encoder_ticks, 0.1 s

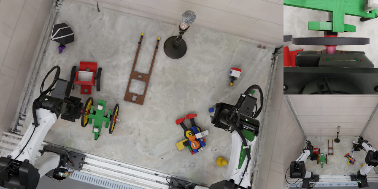R joints -9 103 80 -58 -18 82, 372 -308 114, 20 28 -94, 98 0 21, 40. L joints 1 82 53 -60 15 -91, 234 265 89, 2 -26 -97, -100 -1 -1, 20. Camera 236 -15 1139, 13 3 -99, 24 -97 0
1948,3215,2958,1390,1840,2977,40,2059,2982,2656,1364,2217,1017,20

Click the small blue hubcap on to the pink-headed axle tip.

1918,3333,3034,1351,1861,3114,40,2059,2982,2656,1365,2217,1017,6
